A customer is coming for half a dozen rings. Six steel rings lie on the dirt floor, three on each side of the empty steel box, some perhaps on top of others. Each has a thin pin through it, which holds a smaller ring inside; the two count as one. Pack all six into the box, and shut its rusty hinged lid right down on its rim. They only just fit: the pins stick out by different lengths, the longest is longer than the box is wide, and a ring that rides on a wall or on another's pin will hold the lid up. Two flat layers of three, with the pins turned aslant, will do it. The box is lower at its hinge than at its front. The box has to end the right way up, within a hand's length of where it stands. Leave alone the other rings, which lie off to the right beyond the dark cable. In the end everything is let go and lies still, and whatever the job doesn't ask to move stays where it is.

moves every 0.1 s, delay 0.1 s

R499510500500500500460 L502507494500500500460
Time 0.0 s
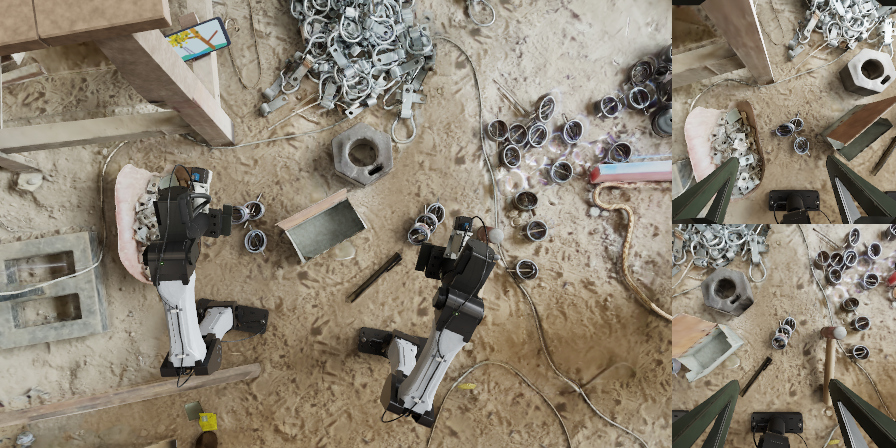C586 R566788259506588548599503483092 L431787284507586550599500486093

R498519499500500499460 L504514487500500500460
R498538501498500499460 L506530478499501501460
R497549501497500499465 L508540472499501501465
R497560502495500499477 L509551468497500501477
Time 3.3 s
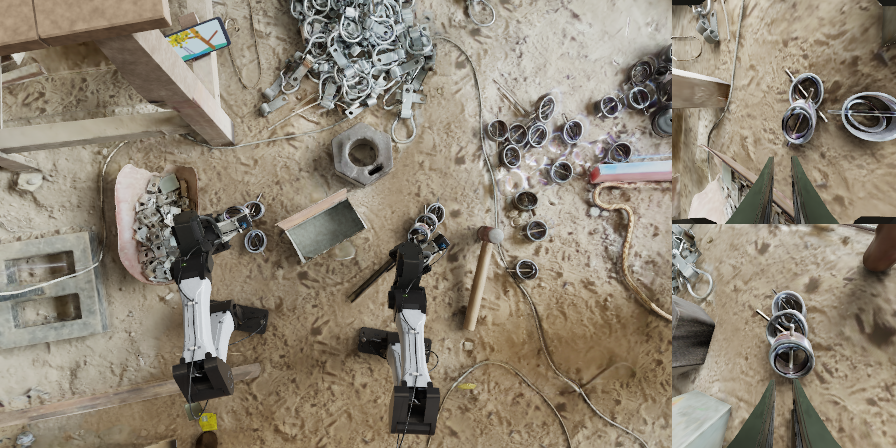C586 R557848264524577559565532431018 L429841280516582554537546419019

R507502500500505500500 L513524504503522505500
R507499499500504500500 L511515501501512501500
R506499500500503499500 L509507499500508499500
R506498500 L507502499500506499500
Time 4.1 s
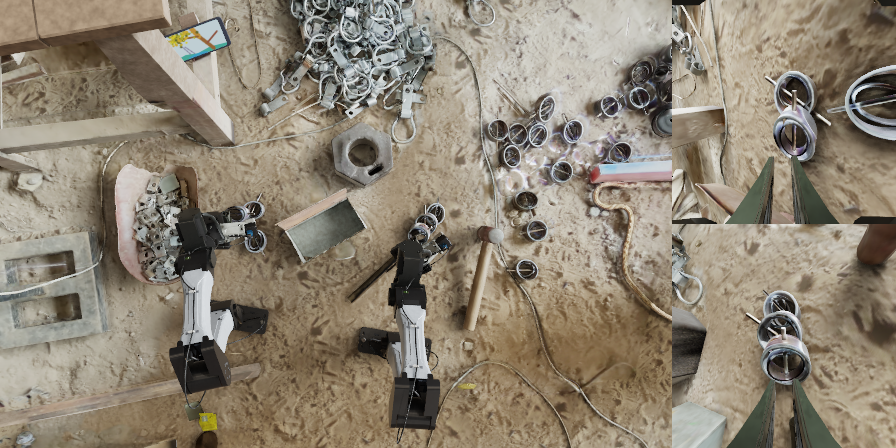C586 R559850264526578557562532428018 L431848282522581554514552416019

R501498501 L503500500
R501498501
R500498501
R500498501
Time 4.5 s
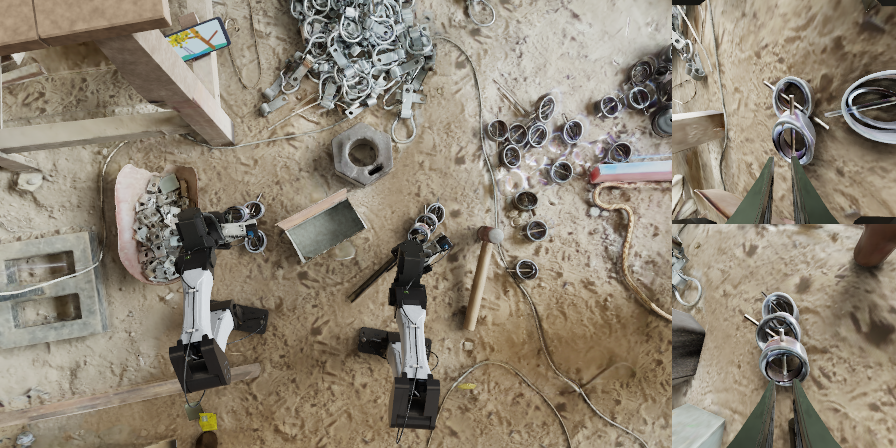C586 R559850264527577557561532428018 L432848282524581553513552416019

R500498501
R500498501
R500498501
R500498501
R500498501
R502502505500498499500
R505506509499496497500
R505510511498495497500
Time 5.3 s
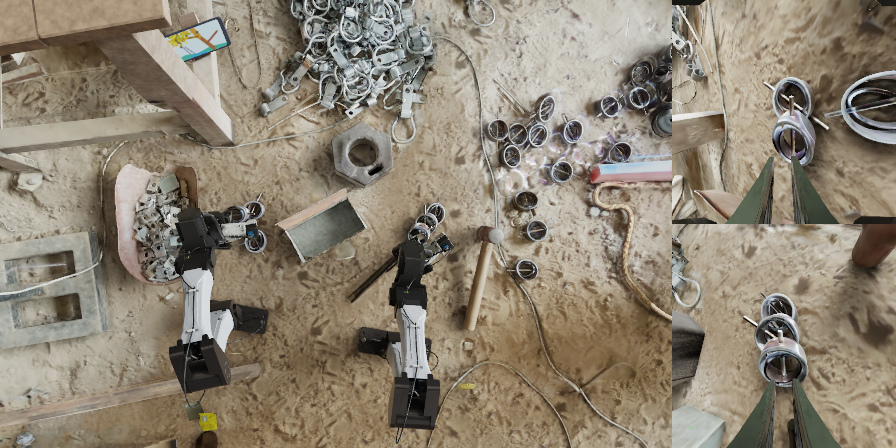C586 R560850265527577557561532428018 L432848282524581553513552416019

R503513509497495498500
R502512509498496499500
R501511510499496500500
R500511510499496501500
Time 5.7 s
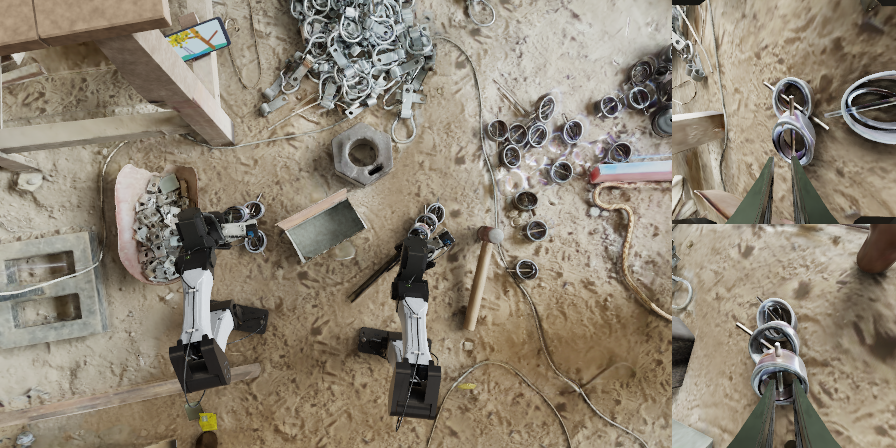C586 R562853267529577557563530428018 L432848282524581553513552416019

R500510509500497501500
R499507507500497500500
R499504504499497500500
R498503503499497500500
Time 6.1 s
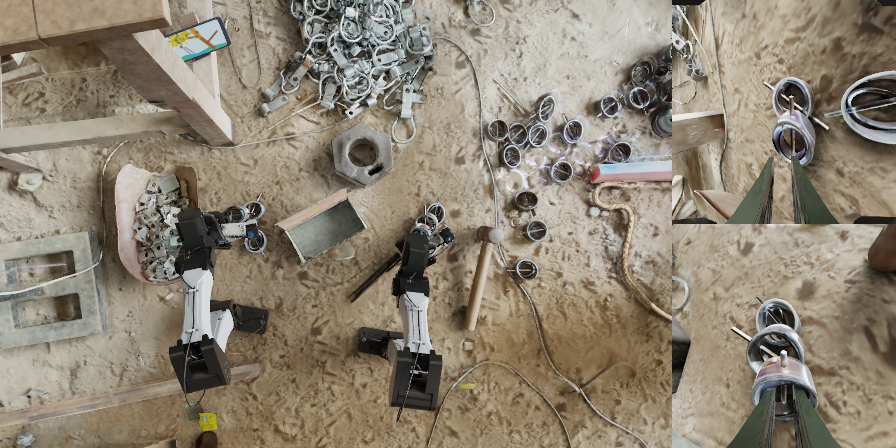C586 R563855269528577557563530428018 L432848282524581553513552416019

R498503503
R498503503
R498503503
R498501502
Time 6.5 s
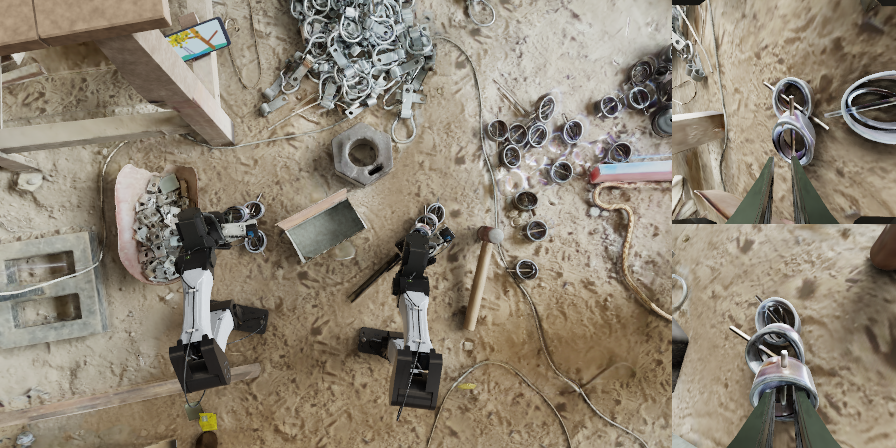C586 R563856269528578557563530429018 L432848282524581553513552416019

R499500502
R499500502
R499500502
R499500502
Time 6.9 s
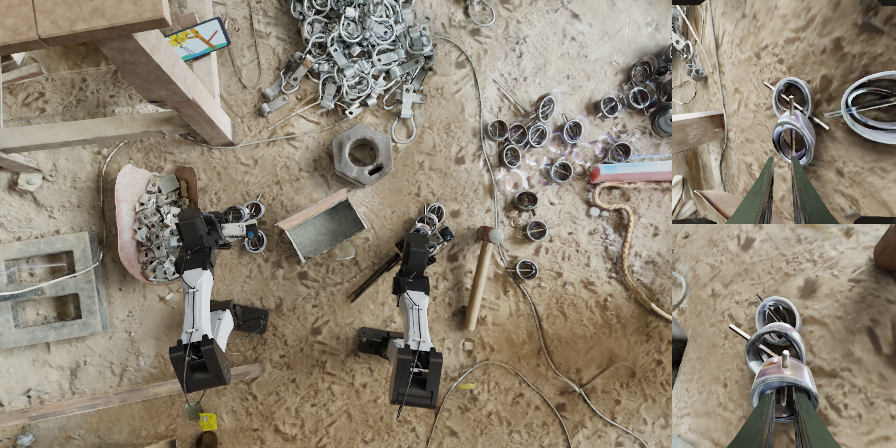C586 R563856270527578557565529429018 L432848282524581553513552416019

hold
hold
hold
hold
R500500500500500500481
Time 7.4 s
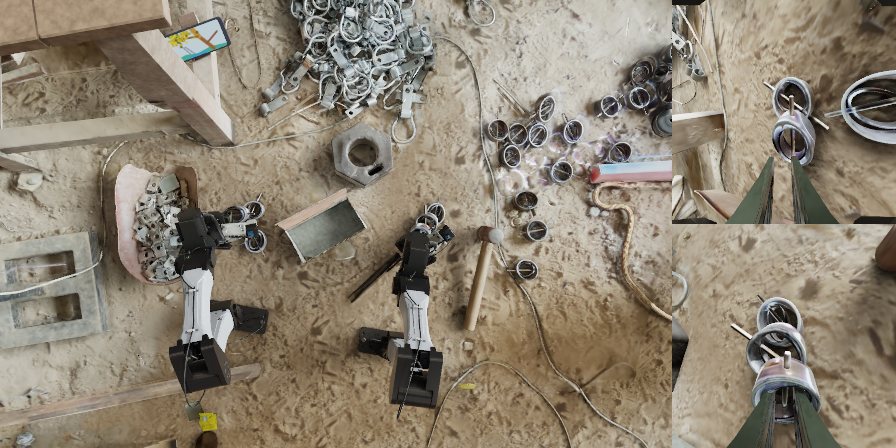C586 R563856270527578557565529430018 L432848282524581553513552415019

R500500500500500500481
hold
hold
hold
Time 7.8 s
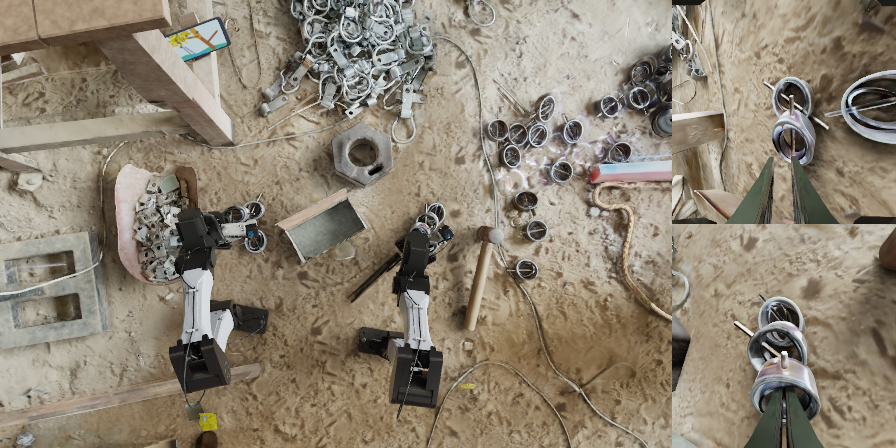C586 R563856270526578557565530430005 L432848282524581553513552415019

R497481501503500500496
R494461503506500499496
R485452500502491494496
R478446502500482489496
R463455499491467482496
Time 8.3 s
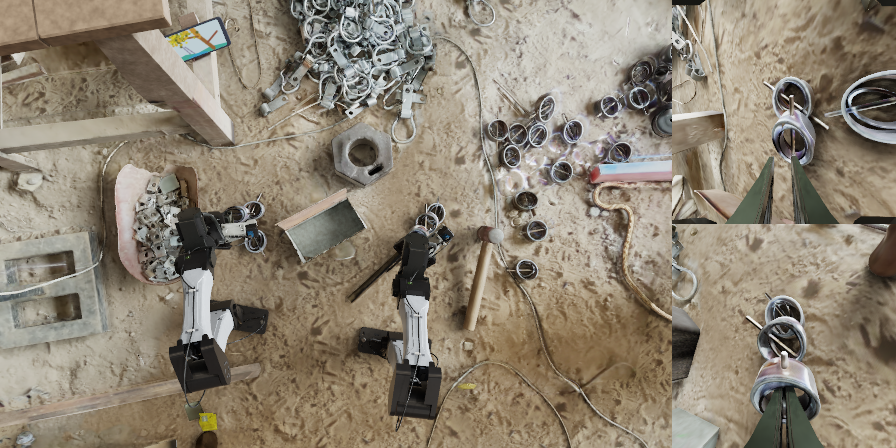C586 R560849268524580555569527432005 L432848282524581553513552415019

R452463496485456477496
R443466499484448475496
R441468500486444476496
R440472501487442477496
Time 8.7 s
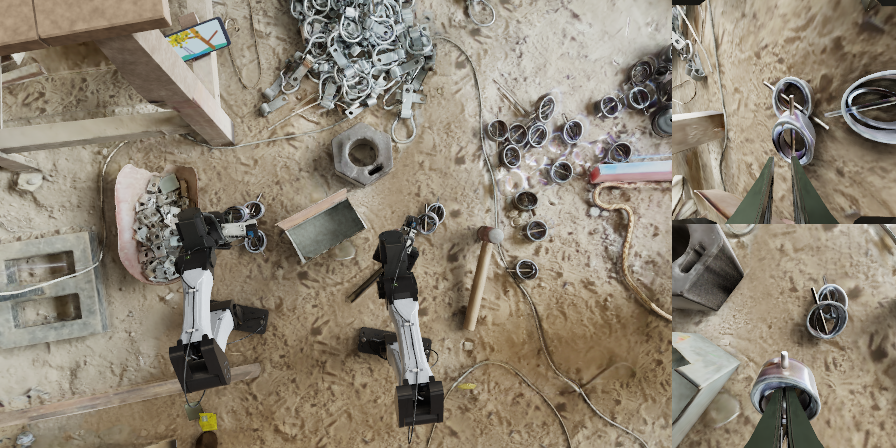C586 R545840265515586548593505463005 L432848282524581553513552415019

R439476499487441478496
R436478500488439481496
R434478500489437484496
R432481500491435487496
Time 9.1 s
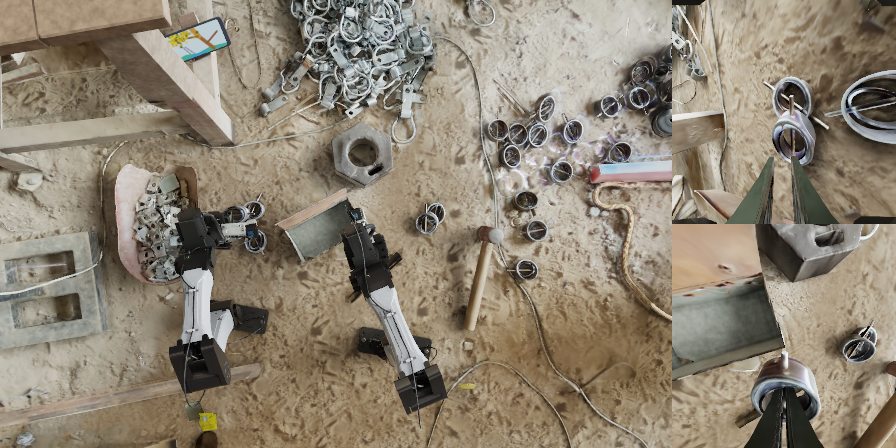C586 R521832265504593537593482533005 L432848282524581553513552415019

R430483499492433489496
R430487498494432491496
R430490498495431492496
R443499497497439494496
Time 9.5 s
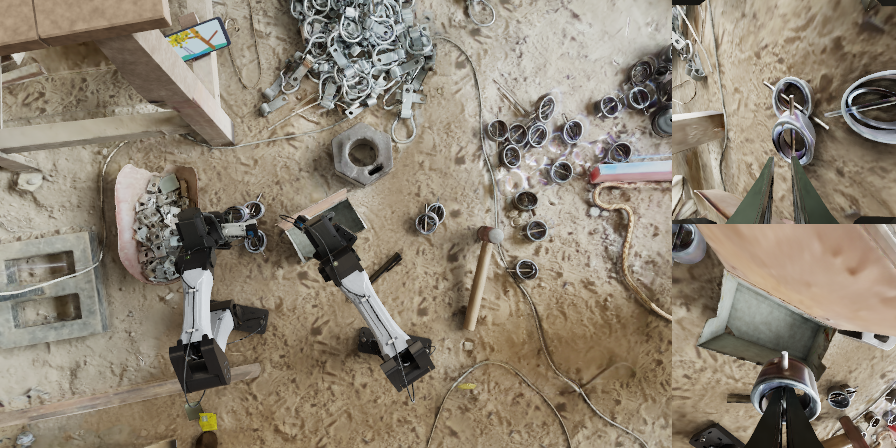C586 R499828266494596526549480585005 L432848282524581553513552415019

R454506497498447496496
R477519493497465497496
R492527491497480497496
R499521490497490498496
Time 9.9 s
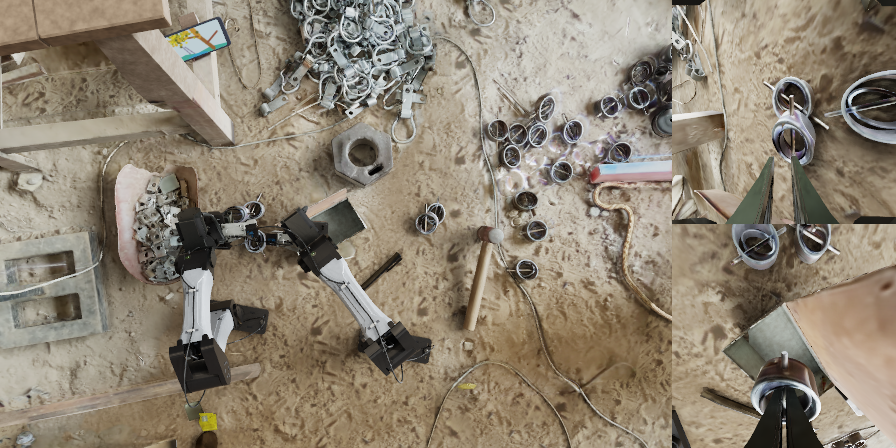C586 R486831266488597519504482598005 L432848282524581553513552415019

R502517487496494498496
R500509490497496499496
R500507491497497499496
R500506492497498499496
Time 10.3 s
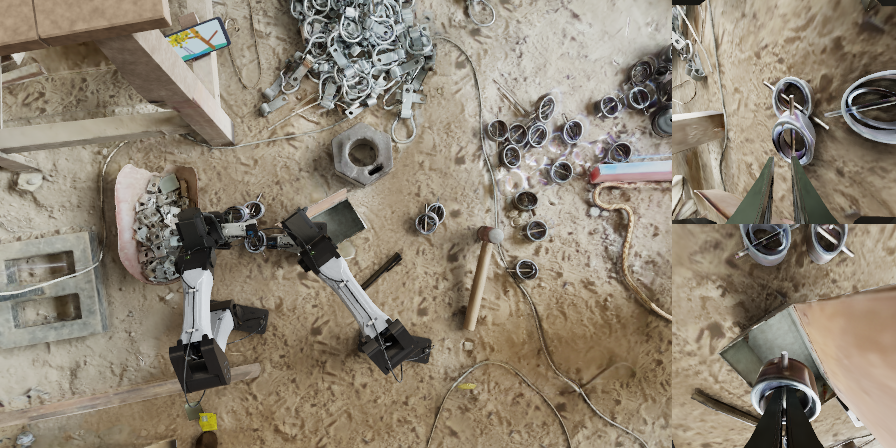C586 R486834265488598517499482598005 L432848282524581553513552415019

R500506492497498500496
R500506492
R500504494
R499500497
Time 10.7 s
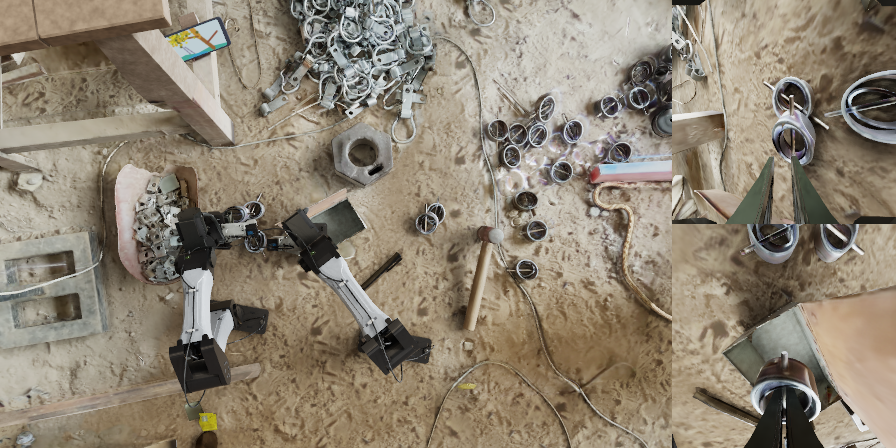C586 R486836264488598515497485599005 L432848282524581553513552415019

R499499498
hold
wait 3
R498506497500496496496 L502504499498498499500
R496513493499491493496 L504507499495496497500
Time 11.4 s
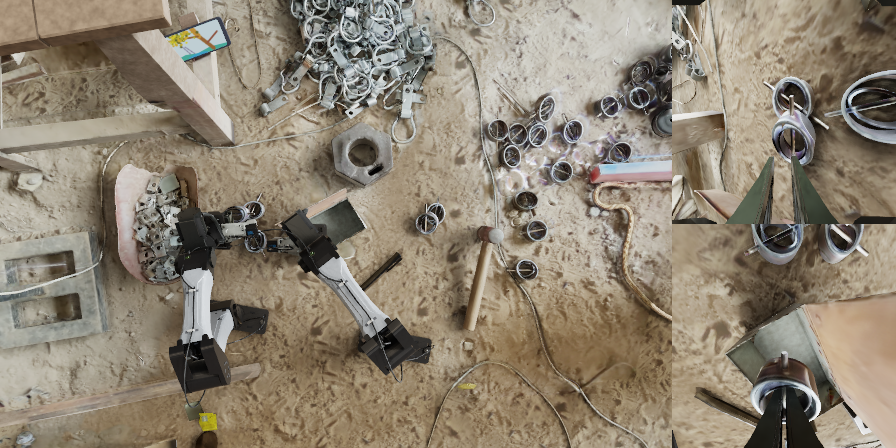C586 R486836263488598514496485599005 L432848282524581553513552415019

R498521494497491492496 L505511500494496497500
R502528498495495491496 L506511501495497498500
R506531502495498491496 L506509503497498499500
R506530503495500492496 L505509504497498499500
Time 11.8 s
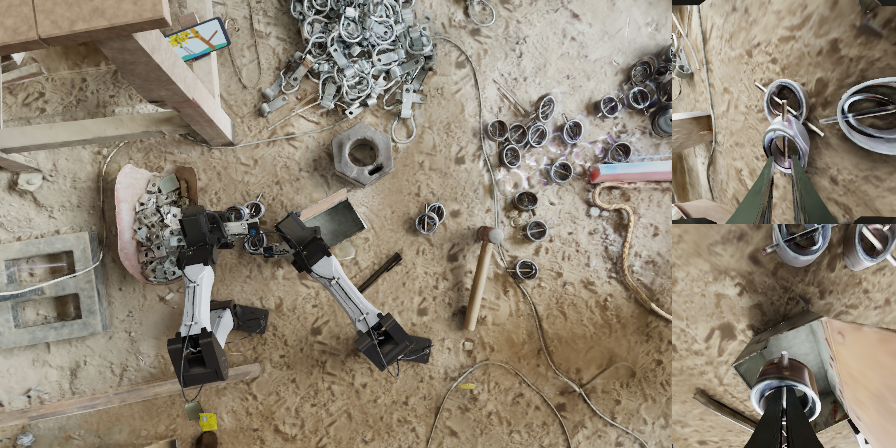C586 R484842261491599509488490599005 L434852282525583549516547413019

R505525502496500493496 L505511503497498499500
R502522501497500494496 L505511503497499499500
R501521501498500494496 L504509503497499499500
R500523500497500494496 L504509503
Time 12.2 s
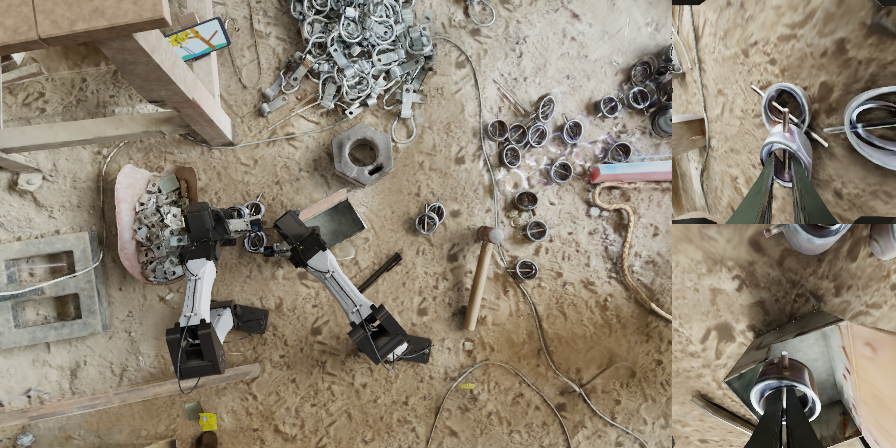C586 R484846260495600505487494599005 L435855283525585547517544412019

R500523500497500494496 L504505503
R500523500497500494496 L503501503
R501523500497500494496 L503501502
R501522500497500494496 L503501501
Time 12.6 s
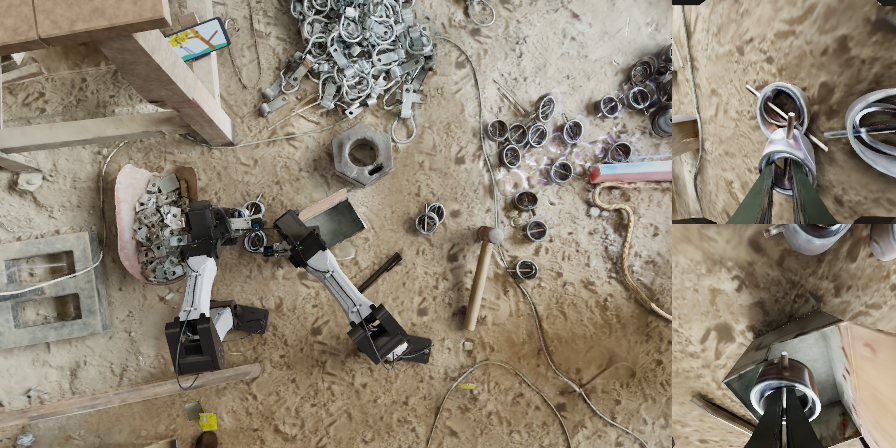C586 R484846260495600505487494599005 L435856283525585546517543411019

R501522500497500494496 L503501502
R501522500497500494496 L503501502
R501522500497500494496 L502501501
R501522500497500494496 L502501500
R501522499497500494496
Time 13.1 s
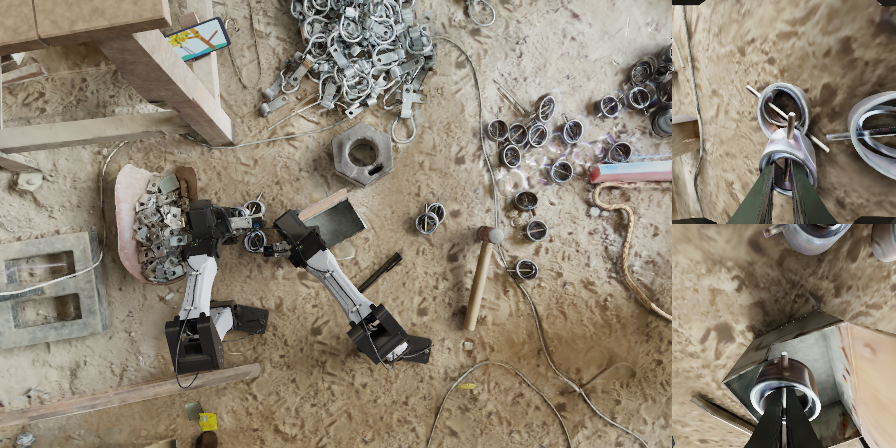C586 R484846260495600505487494599005 L435856284525585546518543411019

R501522500497500494496
R501522500497500494496
R501522500497500494496
R501522499497500494496
R501522499497500494496
R501522500497500494496
R501522500497500494496
R501522500497500494496
R500500500500500500496 L500500500
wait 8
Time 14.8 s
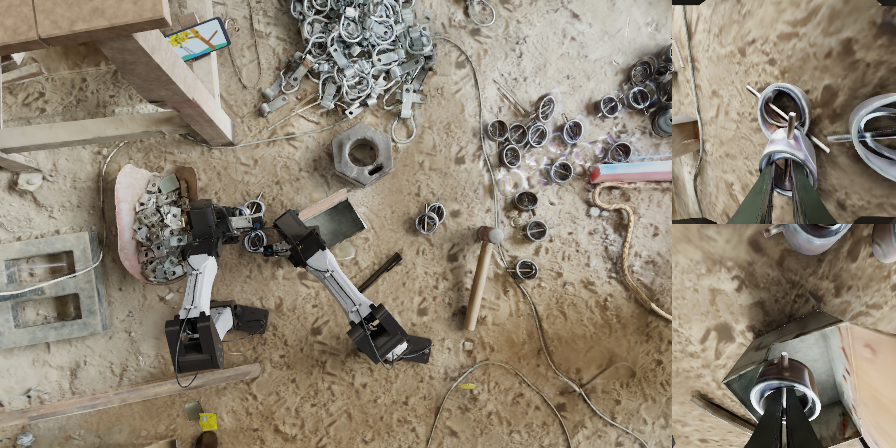C586 R484846260495600505487494599005 L435856284525585546518543411018

R497485503504500502496 L494481503505500501500
R494468506508500505496 L488463506510500502500
R494457506511500506496 L484452504513500503500
R493447507513501508496 L481447503516500504500
R494449510513501509496 L486468495511500503500
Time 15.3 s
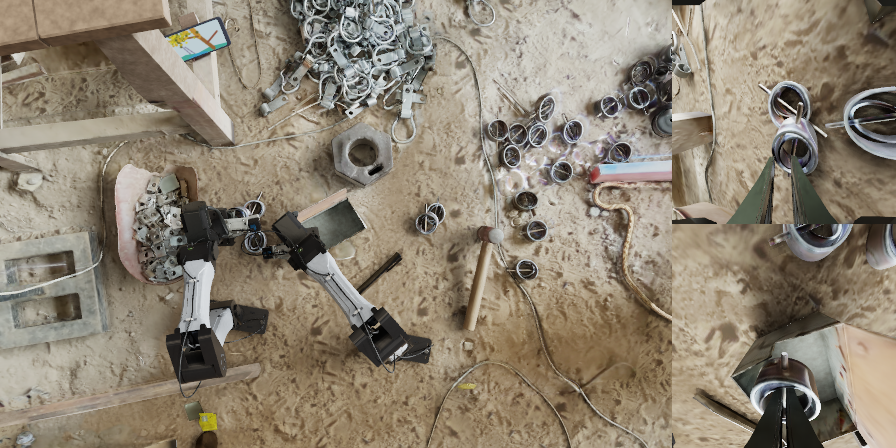C586 R483843259493600507486492599005 L433849283525583549518546413018

R496456511512502508496 L492487491507500502500
R503482508506502503496 L499504493502501501500
R508503507502503500496 L503516494
R507505507 L502515496
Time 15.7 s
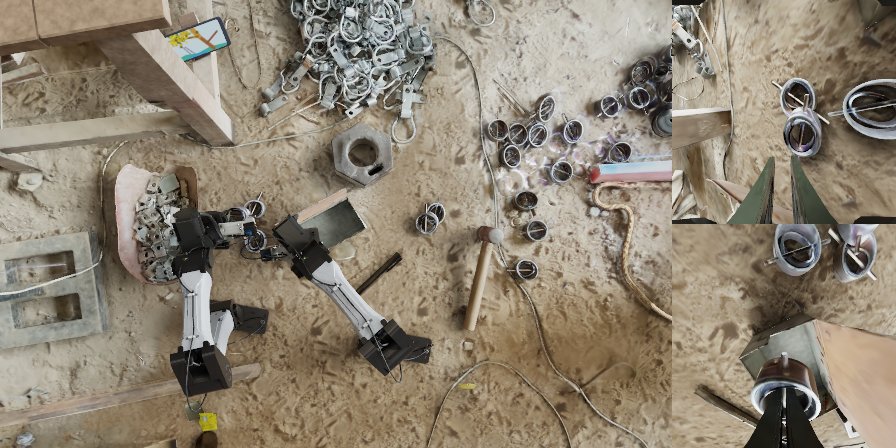C586 R482836260489598514486484598005 L432844282524580555517552416018

R507503504 L500511495
R505498505 L498506496
R505498506 L498504497
R504498506 L498504497
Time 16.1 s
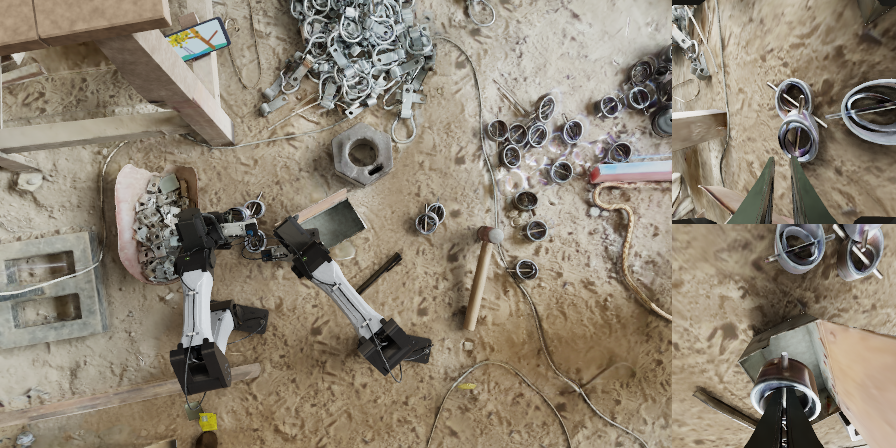C586 R483837260489598514486485598005 L433846282525580554516552416018

R505497506 L498504497
R504497505 L498503497
R503498504 L498501498
R501498502 L497499500
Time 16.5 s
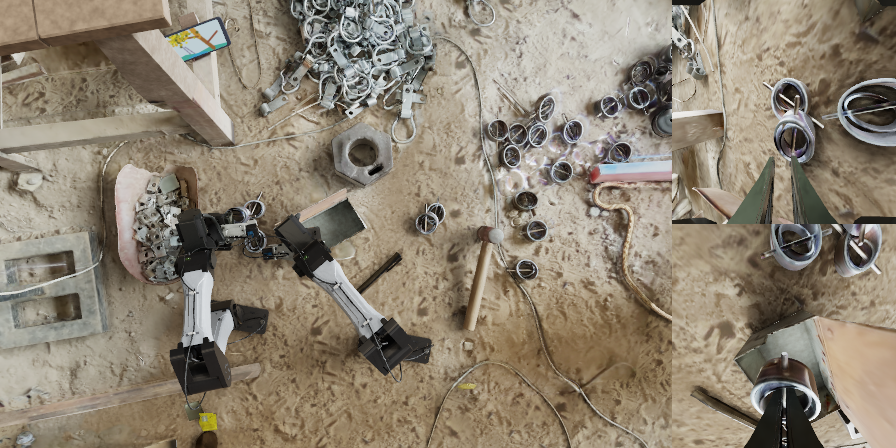C586 R484837261490598514487484598005 L433847281525581553516551415018

R500498501 L498498500
R500498501 L498498501
R500498501
R500498501
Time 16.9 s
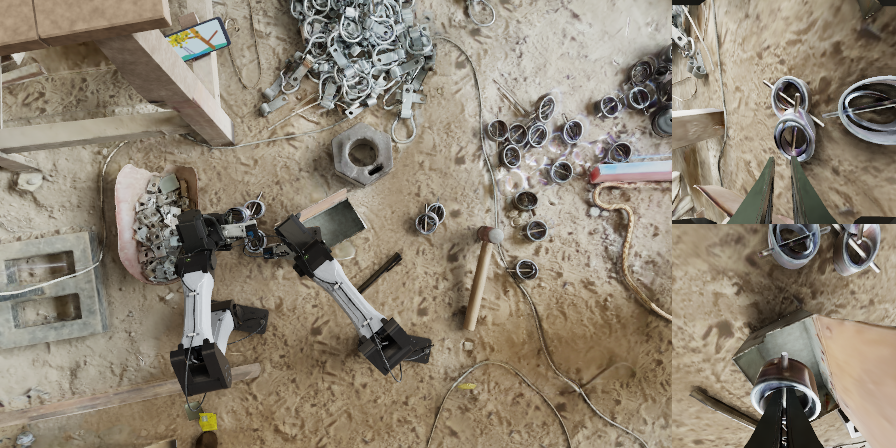C586 R484837261490598515487484598005 L432847281524581554516552416018

R499498500
R499498500
R499498500
R499498500
R499498500
R499498500
R501498506499503500496 L504505499497502501500
R502499513498506501496 L508511497495505502500
R501508513496506499496 L508514499494504502500
R499520510494504497496 L507515500494503501500
R497530501492501495496 L505513502495502501500
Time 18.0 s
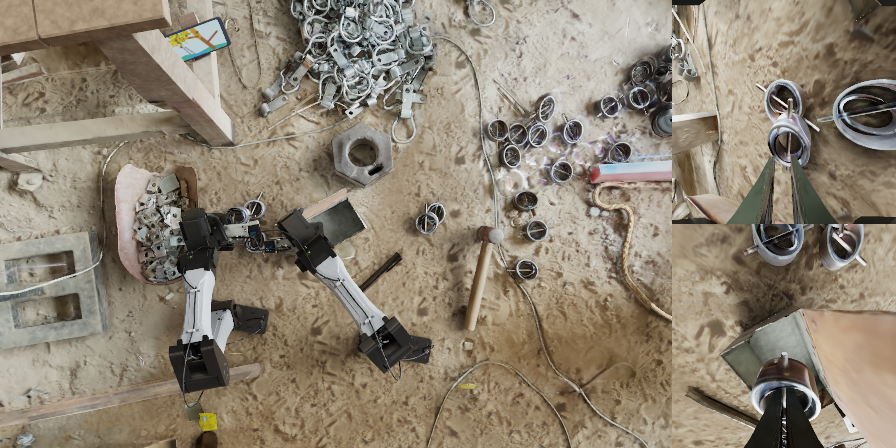C586 R485837265490598515491484598005 L434850281524583550514549414018

R496530497492500494496 L505513503496501500500
R495524495493500495496 L505513504496501500500
R493522493494501496496 L505513503496500500500
R497523489493501495496 L504512502496500500500
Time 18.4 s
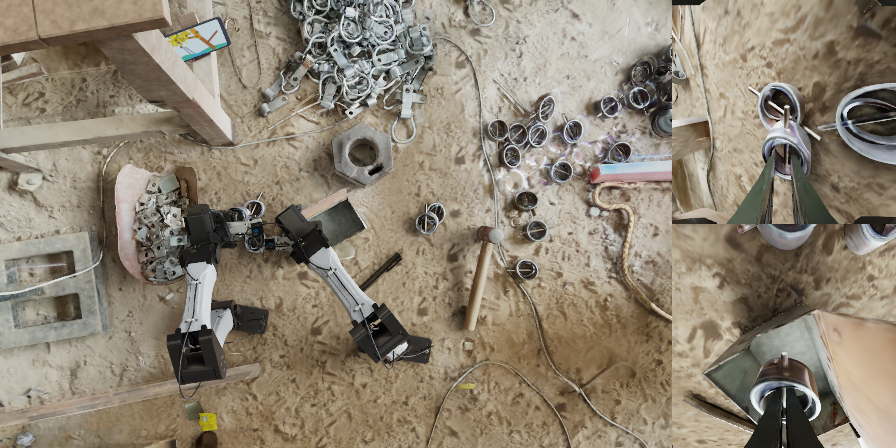C586 R485844265495599509491490599005 L435853282524584548513547412018

R499526483492500494496 L504511503497500500500
R500523485492500495496 L503509501497500500500
R501519487493500495496 L503507500497500500500
R501516489494500496496 L502505499
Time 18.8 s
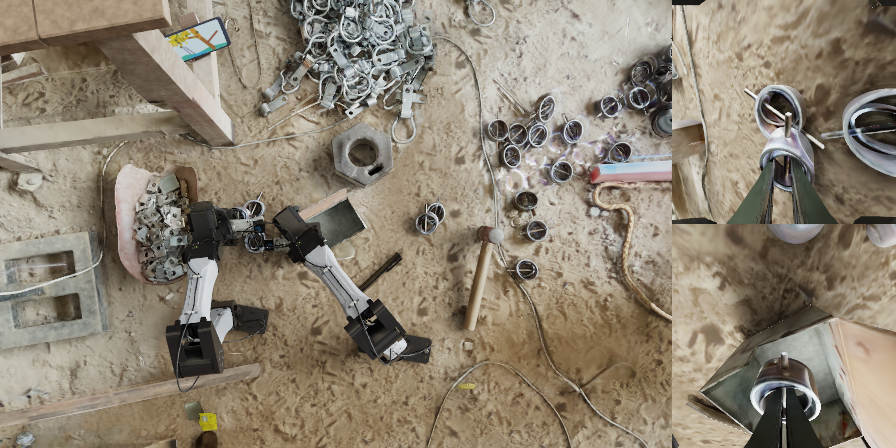C586 R485848263498600506492494600005 L436855283524585547513545412018

R501514490495500497496 L502504499
R501513490495499497496 L502504499
R501513490495499497496 L502504499
R501512491496499497496 L502503500
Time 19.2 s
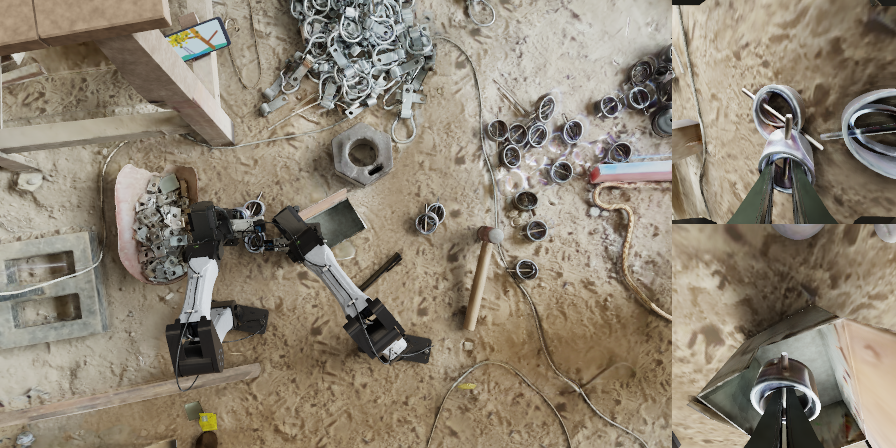C586 R485849262499600505492495600005 L436856283524586546513544411018

R500508493497500498496 L502502500
R500503496 L502502500
L502501500
L502501500
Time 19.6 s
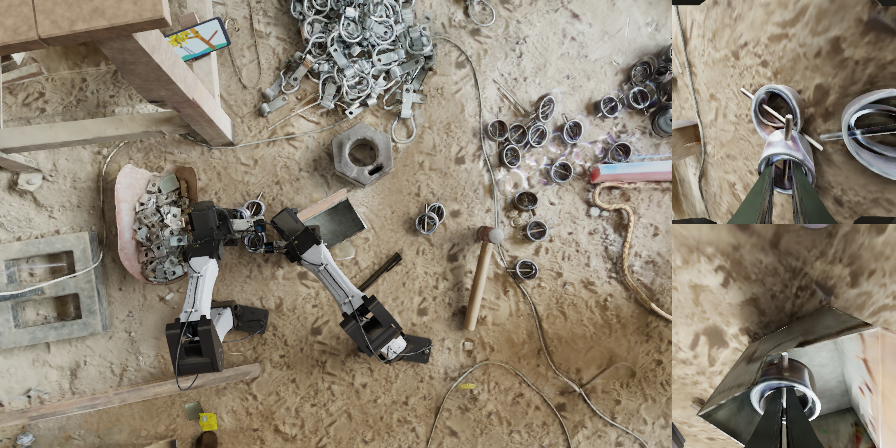C586 R485851260501600502492498600005 L436856283524586546513544411018

hold
hold
R500500500500500500514 L501501499500501499482
R500500500500500500514 L501501499500501499482
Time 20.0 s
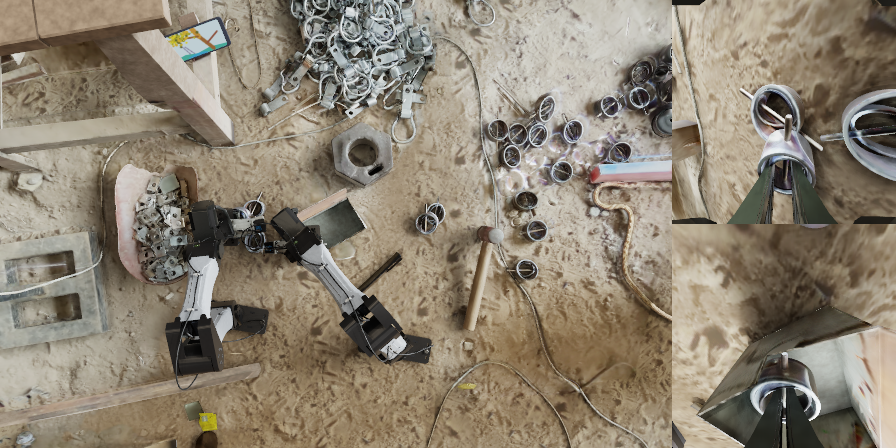C586 R485851260501600502492498600006 L436857283524586545513543411012

R500500500500500500510
hold
hold
hold
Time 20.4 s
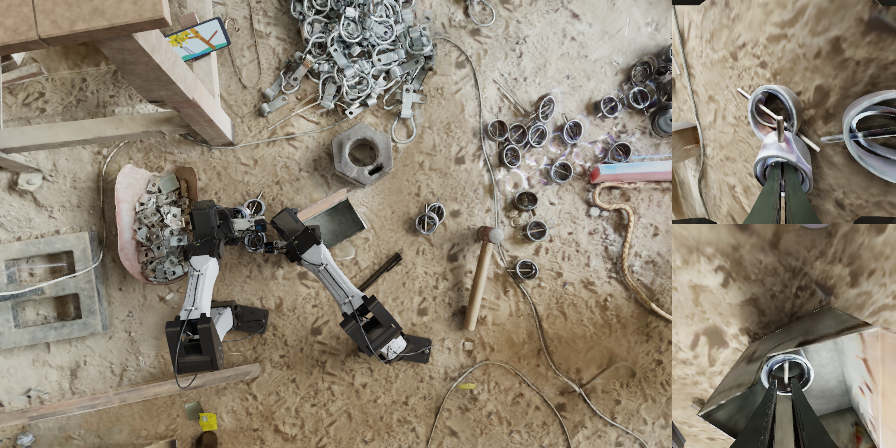C586 R485851260501600502492498600016 L436857283524586545512544411005

R496481504502500502500 L496481502503500499496
R492462507504500504500 L493462506506500500496
R502446508509507504500 L496451499507500502496
R515438507513515504500 L499443498511501504496
R545451502516526500500 L516445481509501506496
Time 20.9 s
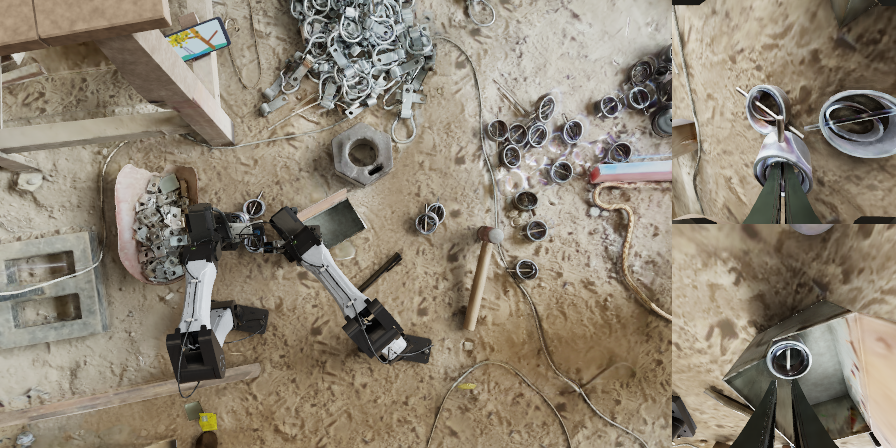C586 R487844259502600500495500600016 L436851278525588541514539409005

R567466503519534498500 L531450468506500507496
R585486507519542497500 L547454469504495506496
R588495514520547498500 L553457478503487505496
R587499518520549500500 L558461494502476503496
